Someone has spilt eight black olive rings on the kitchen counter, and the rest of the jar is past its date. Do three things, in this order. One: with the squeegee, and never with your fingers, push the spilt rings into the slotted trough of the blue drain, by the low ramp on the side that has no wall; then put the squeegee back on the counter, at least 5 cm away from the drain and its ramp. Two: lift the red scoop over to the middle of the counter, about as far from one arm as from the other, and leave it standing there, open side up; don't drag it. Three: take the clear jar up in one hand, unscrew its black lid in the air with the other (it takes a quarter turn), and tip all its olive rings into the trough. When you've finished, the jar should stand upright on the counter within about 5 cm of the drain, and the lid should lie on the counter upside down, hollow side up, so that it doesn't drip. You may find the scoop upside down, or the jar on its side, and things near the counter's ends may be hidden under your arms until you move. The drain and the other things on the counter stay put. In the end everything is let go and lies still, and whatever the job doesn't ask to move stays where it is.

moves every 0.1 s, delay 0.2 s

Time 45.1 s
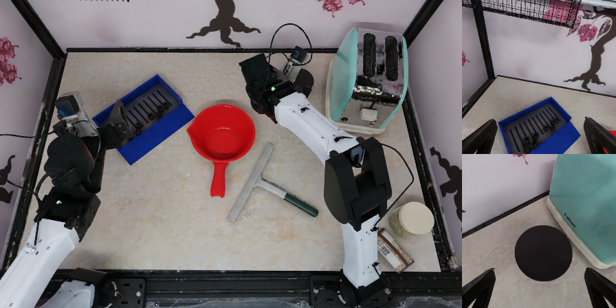C567 R545680382547554569582501443092 L429651343489517598598486513093

R505498504
R504498503
R502497502
R501496501
R500496501
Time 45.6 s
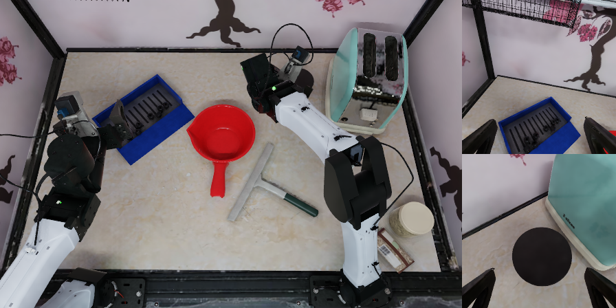C567 R546680383549554569581501442092 L429651343489517598598486513093

R499497501
R499497501
R499498501
hold
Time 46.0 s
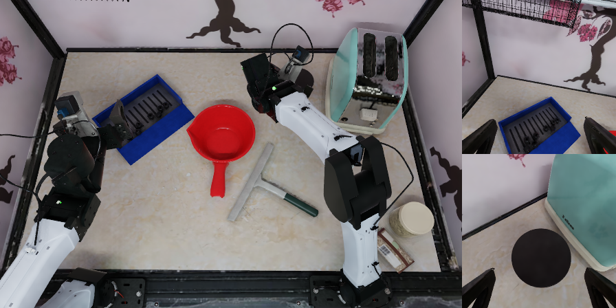C567 R546680383549553569581501442092 L429651343489517598598486513093

hold
hold
R503505505
R506510510501500500500
R508514512
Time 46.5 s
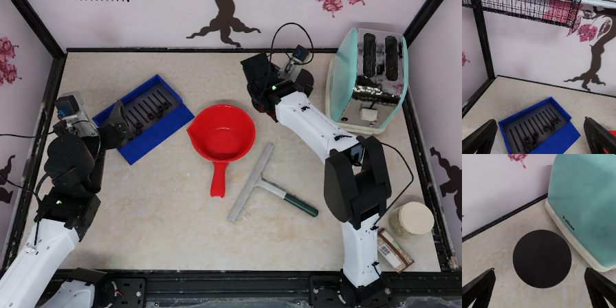C567 R546680383549553569581501442092 L429651343489517598598486513093

R509516512
R507516510
R505517508
R505519507
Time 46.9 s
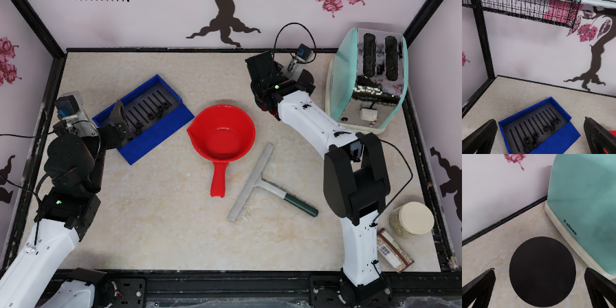C567 R549682386550551570580502441092 L429651343489517598598486513093

R506521507
R505522505497499501500
R505523504496499501500
R501520501496498501500
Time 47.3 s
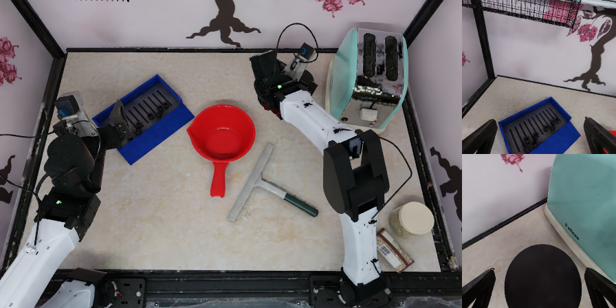C567 R551684390551550570580503440092 L429651343489517598598486513093

R499514500497497501500
R497510499498497502500
R497510499497497502500
R497510498497498502500
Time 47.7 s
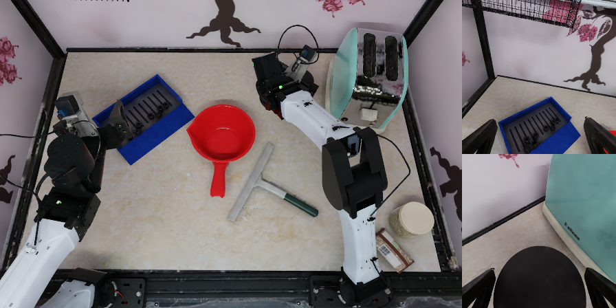C567 R553687391552550569579501439092 L429651343489517598598486513093

R498510498497498502500
R498509497497498501500
R499508497
R500504499
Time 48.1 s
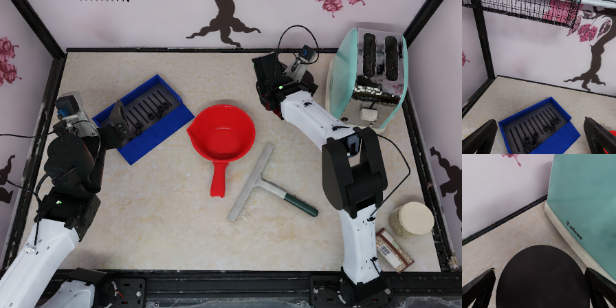C567 R552688391551551569580502440092 L429651343489517598598486513093

hold
hold
hold
hold
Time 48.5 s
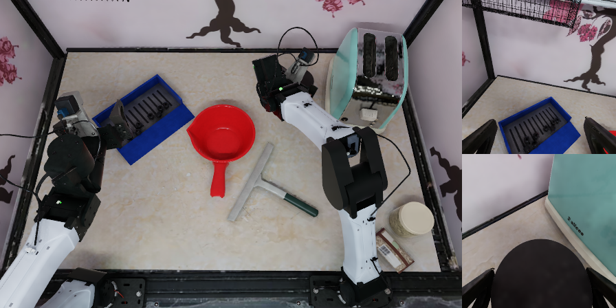C567 R552690390549553569581501441092 L429651343489517598598486513093

hold
R500499500500500500460
R500499500500500500460
R500484499504500501460
R500468499507500503460
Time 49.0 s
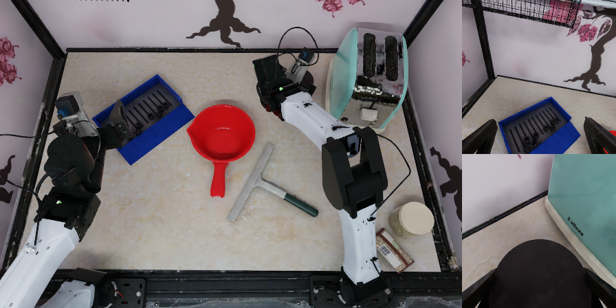C567 R552690390549553569581501441083 L429651343489517598598486513093

R495443499512497506460
R490418498517494509490
R475408482518486511490 L510518493488511510500
R462408466517479511490 L521535486477522520500
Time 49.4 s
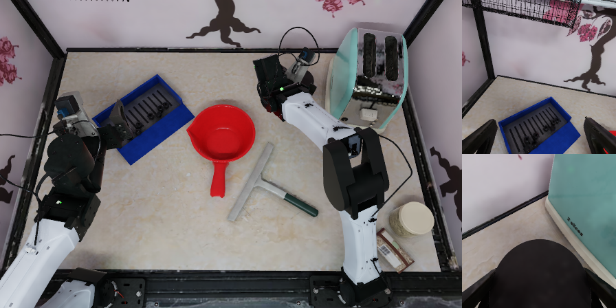C567 R552687390548553570582503442083 L429651343489517598598486513093

R448428447513471509490 L528538478470533528500
R435445438510465507490 L529531473470539530500
R431457434509462506490 L530522466472545529500
R432460435510461506490 L532520459472550527500
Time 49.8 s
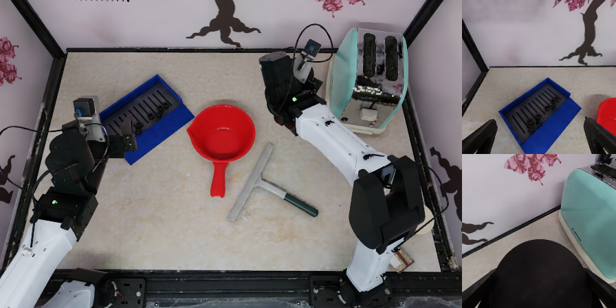C567 R544667378529548583590515460083 L434659340502534594600503496093

R434458435512460507490 L536519452474556522500
R434457433513460508490 L539518446475559517500
R434458431514459509490 L542512439479562508500
R434459429515459509490 L544503433483564499500
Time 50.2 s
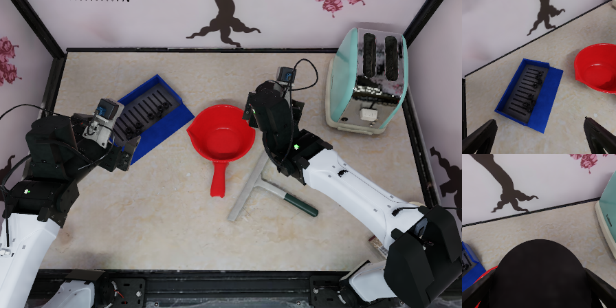C567 R527663358498547588598517493083 L439659334525555580588521458093

R438463429515460509490 L542487432491562488500
R441464429515461509490 L542475432497559478500
R447466436514465510490 L536468449503546472500
R453466441513469510490 L530463466506533469500
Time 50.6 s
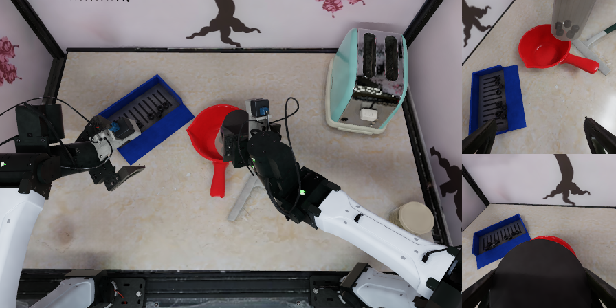C567 R506658333457540581590519539083 L449659319560568542545515412093

R462468452511475510490 L531472479506521473500
R469470459510479510490 L535481487505514478500
R479471471508485509490 L539495485501511484500
R485473478507489509490 L541504483499509488500
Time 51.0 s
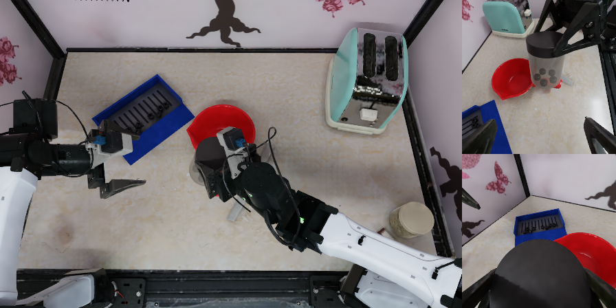C567 R492656316434534567574518565083 L457652312583551522518513403093

R491472486506493509490 L532504485497506491500
R494473490505495509490 L523502489497504493500
R496474492505496509490 L513498494497502494500
R497474493505497509490 L507498495496501495500
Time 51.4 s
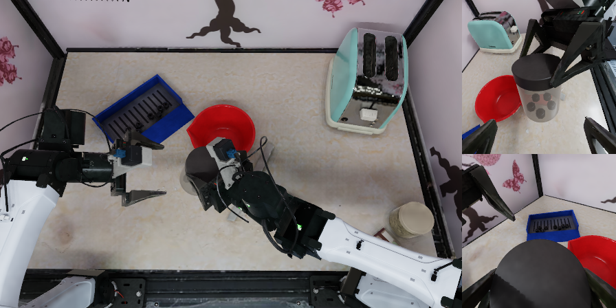C567 R488656312428532561568517571083 L468655308589544514509513401093

R497474493505497509490 L504497494496501496500
R497474493504497509490 L504497493496501496500
R497476494504497508490 L504498492496502496500
R498484496503498505490 L504498491496502496500
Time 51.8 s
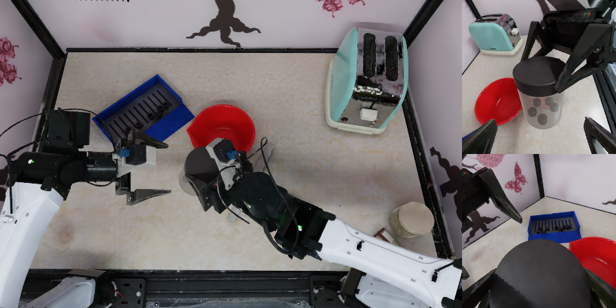C567 R488655311427531561567517572083 L470655309589543515510514401093

R498493499 L503498492497502497500
L502499494497501498500
L501499495
R500502500 L500501497
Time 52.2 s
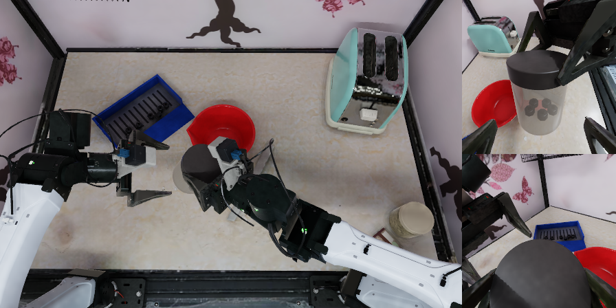C567 R487649310423523560564519574083 L471654308590541514510512401093

L500501498
R500502500
R500502501
hold
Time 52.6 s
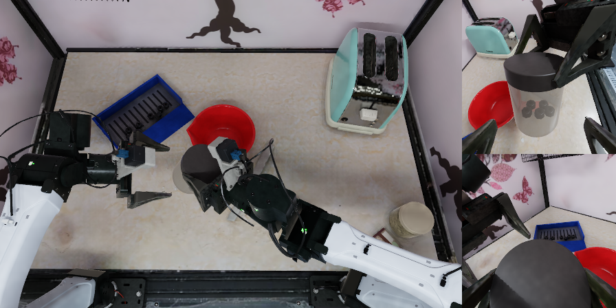C567 R487649310423523560564519575083 L471654307591540512509510401093

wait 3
L508502508503499501500
L516503516506497502500
L520505517507497502500
L519504519507496502500
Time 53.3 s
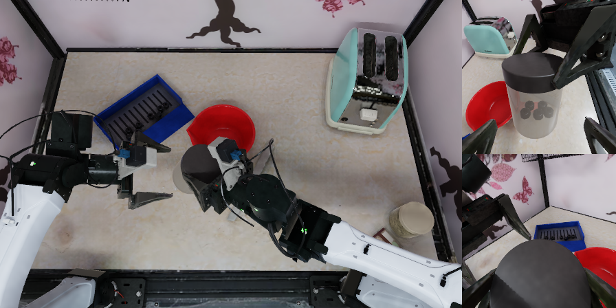C567 R487649310423523560564519575083 L472655306591540511508509401093

L516503519507495502500
L516503518506495501500
L515506516505496501500
L515507514505496501500
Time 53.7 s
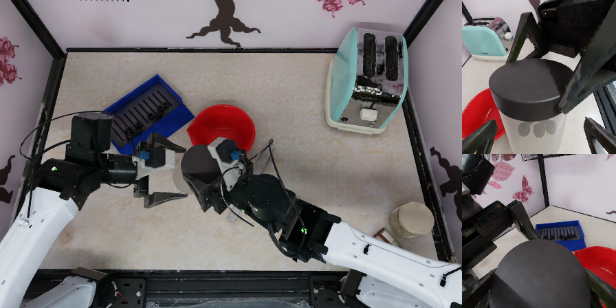C567 R487649310423524560564518575083 L479657307591541511507511401093

L513508513504497501500
L512509511503498501500
R500497500 L507506510502498501500
R499496500 L504504510502498501500
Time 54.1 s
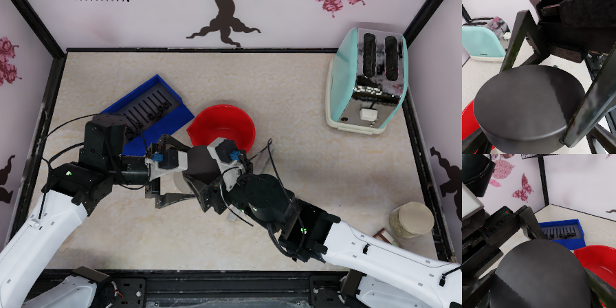C567 R488650310424525560564518574083 L484660308591541511507512401093

R499496500 L502502509502498501500
R499496500 L501502509503498501500
R499496500 L501502509503498501500
R499496500 L501502509503498501500
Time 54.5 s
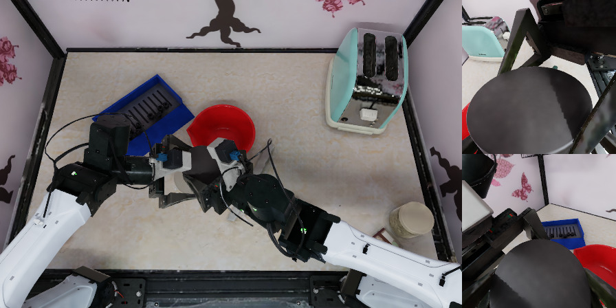C567 R488650310424525560564518574083 L485661308591541511507511401094

R499496500 L500502508503498501500
R499498500 L499501506502498501500
L499500503
hold
